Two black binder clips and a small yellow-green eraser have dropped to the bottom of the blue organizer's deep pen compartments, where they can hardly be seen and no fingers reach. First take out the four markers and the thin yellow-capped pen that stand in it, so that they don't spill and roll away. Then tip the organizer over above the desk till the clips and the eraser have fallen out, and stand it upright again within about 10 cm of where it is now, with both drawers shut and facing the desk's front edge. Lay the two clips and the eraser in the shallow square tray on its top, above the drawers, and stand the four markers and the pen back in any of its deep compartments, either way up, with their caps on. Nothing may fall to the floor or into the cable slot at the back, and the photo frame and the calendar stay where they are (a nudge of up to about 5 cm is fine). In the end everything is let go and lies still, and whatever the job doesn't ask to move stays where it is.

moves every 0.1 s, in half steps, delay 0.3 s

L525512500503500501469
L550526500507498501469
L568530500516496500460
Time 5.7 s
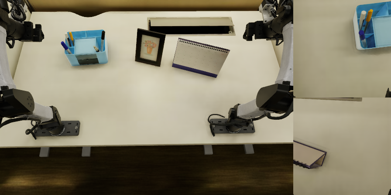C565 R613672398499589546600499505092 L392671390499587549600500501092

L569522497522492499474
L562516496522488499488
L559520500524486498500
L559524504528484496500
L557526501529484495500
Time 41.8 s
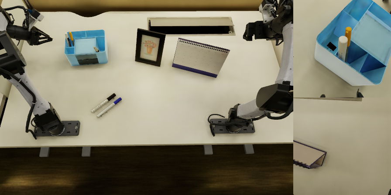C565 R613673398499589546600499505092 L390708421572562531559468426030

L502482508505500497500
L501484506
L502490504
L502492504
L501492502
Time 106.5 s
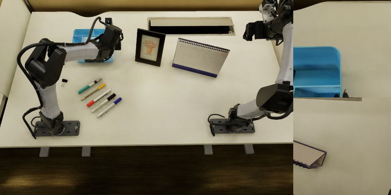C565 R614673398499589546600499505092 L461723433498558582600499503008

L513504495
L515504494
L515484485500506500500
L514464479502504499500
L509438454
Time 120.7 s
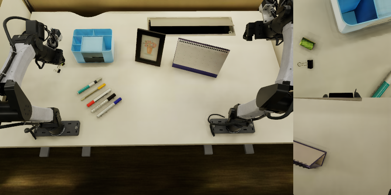C565 R614673398499589546600499505092 L407712392516592536597491479025

L532482551502494508500
L546478564503496510500
L527488542500494509500
L521490543500494509500
L523488551501494511500
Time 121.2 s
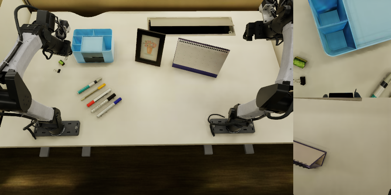C565 R614673398499589546600499505092 L417708402517591537597492476025

L535486570503496510500
L524492548500496509500
L519494551500494509500
L521492559500494509500
L529490575502496508500
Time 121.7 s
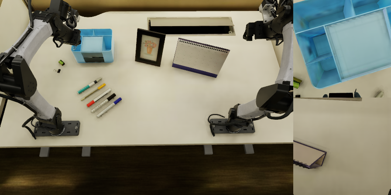C565 R614673398499589546600499505092 L425705414515592537597494476025

L520498553499498507500
L517518548499498507500
L519534549500498509500
L515552533498498508500
L508564514498498508500
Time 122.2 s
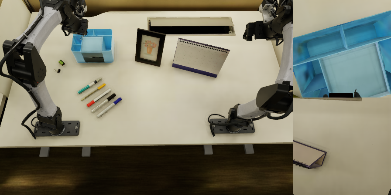C565 R614673398499589546600499505092 L431703426513592537597496477025

L497562499499498507500
L494572489496498509500
L493562483495498507500
L495548487495498507500
L493534488497498506500
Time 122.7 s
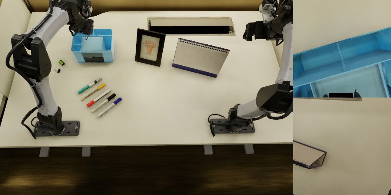C565 R614673398499589546600499505092 L434711432512592537597497477025

L493526490497498506500
L492524489497500506514
L493522490497500506512
L492522489497500506506
L493522490497500506500
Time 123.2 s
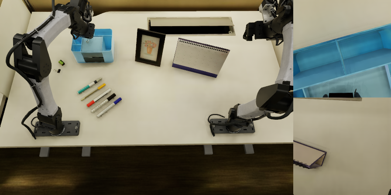C565 R614673398499589546600499504092 L434716431512592537597497478027

L492522489497500506500
L493522490497500506500
L493498495499500507500
L492472502503498505500
L483438498502492504500
L475406500505484502500
L463432486504470498500
